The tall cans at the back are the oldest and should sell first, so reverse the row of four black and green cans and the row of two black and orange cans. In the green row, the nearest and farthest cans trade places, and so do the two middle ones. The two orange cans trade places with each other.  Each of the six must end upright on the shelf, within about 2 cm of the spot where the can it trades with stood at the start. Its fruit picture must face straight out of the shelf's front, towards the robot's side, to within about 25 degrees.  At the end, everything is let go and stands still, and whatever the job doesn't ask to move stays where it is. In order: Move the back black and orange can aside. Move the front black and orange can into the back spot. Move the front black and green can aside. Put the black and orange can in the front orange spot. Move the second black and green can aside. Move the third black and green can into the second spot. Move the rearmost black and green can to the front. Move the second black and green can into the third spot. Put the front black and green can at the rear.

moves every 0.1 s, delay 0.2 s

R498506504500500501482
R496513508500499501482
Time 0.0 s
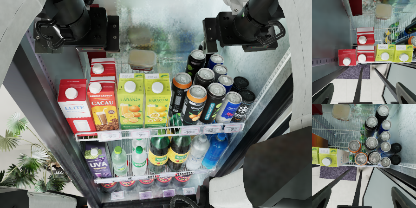C552 R543576352495589545599499514094 L468573342496587550600499509094

R490530519499497501491
R486541530499494501500
R479553541500490501500
R477559549500487500500
R476557549502486500500
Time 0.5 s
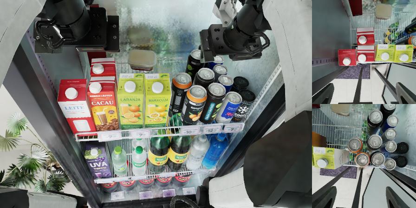C552 R540590357493592539598500518077 L468573342496587550600499509094

R475551549504485500500
R477540541505488501500
R478533536505490501500
R482522526505493502500
R485515519504494502500
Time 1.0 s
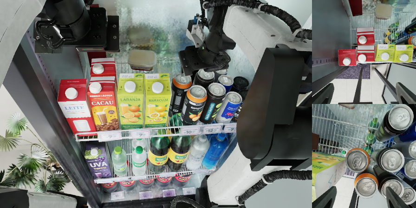C552 R533613371489593535595500530077 L468573342496587550600499509094

R489507511503496502500
R491504507502496502500
R492503503501497502500
R492504501500497502500
R492504500500497502500
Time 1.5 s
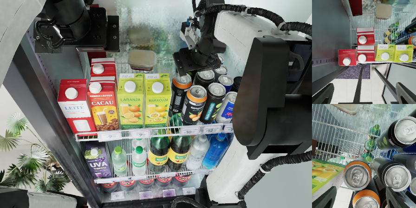C552 R532615376488592538595499532077 L468573342496587550600499509094

R492504500499497502500
R494503500499497501500
R496502500
R498501500
R499499501
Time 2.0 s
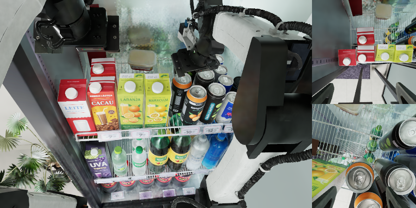C552 R530617376486592537594500535077 L468573342496587550600499509094

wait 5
R499506501
R497513502
R497518502
R497523501
R499522501
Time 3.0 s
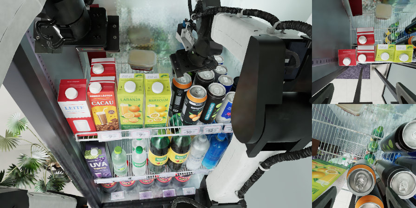C552 R529619377485592537593500536077 L468573342496587550600499509094

R500519501
R501518501
R502518501
R502517501
R502516501
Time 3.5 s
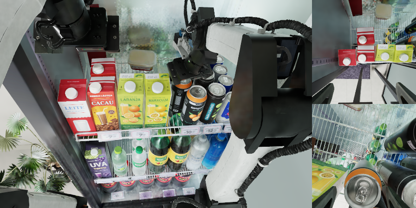C552 R528626377485592537593500537077 L468573342496587550600499509094

R502511500
R502508499
R502508498
R502508497
R502508497
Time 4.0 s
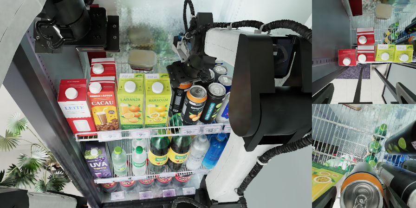C552 R528628377485591538593500537077 L468573342496587550600499509094

R502508496
R502507496
R502506496
R502504496
R502503497
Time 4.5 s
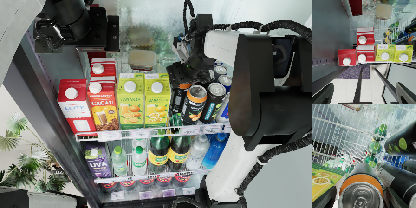C552 R528629378485591538593500536077 L468573342496587550600499509094

R502500498
R501499498
R501499498
R501499498
R501499498
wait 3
R500499499500500500469
R500499500500500501469
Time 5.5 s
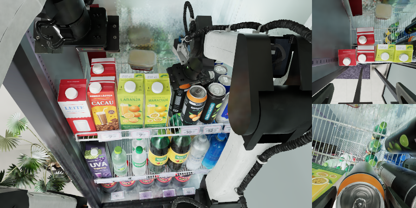C552 R528630377486592538594500535077 L468573342496587550600499509094

R500498501501500501481
R500498501501500501481
R499498501501500501481
R497478510507499502490
R496457520512499502490
R496438519512506503490
R497419519513513503490
R498413522515523503490
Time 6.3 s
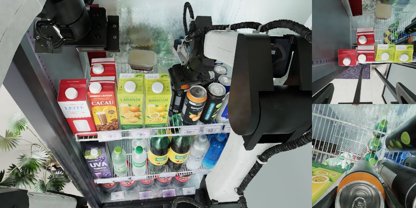C552 R528629376486593534594501535066 L468573342496587550600499509094

R498415522516529502490
R496433529514537502490
R495449536512542502490
R496469547511548501490
R497486556509552500490
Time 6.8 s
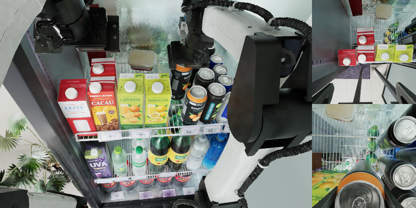C552 R525611379496592540600502504066 L468573342496587550600499509094

R501499558509553500490
R504502556510553499490
R507501547512547498490
R508500538513541497490
R508498526512529496490
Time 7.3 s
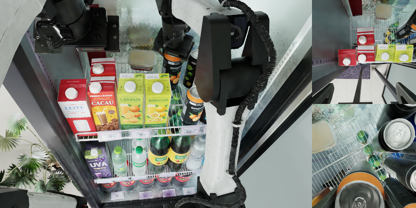C552 R521620396518593531587500450066 L468573342496587550600499509094

R508497518512519496490
R507493516511511495490
R507492516512507495490
R506494517511505495490
R505496517511504495490
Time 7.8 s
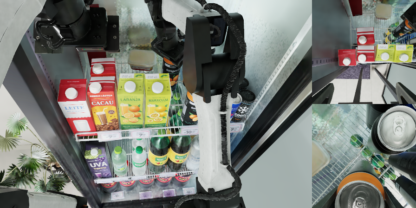C552 R521627399525593527573500432066 L468573342496587550600499509094

R504495515509503495490
R503497514507502495490
R503498511505501495490
R502500508503501495490
R502498508503501495490
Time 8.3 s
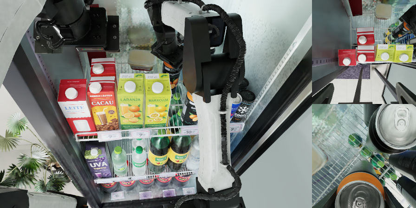C552 R522630398525593525572499431066 L468573342496587550600499509094

R502498508503501495490
R502498509504501495490
R502498510504501496490
R502498510504501496490
R503498509504501496490
R504498508503501497490
R504498507503501498490
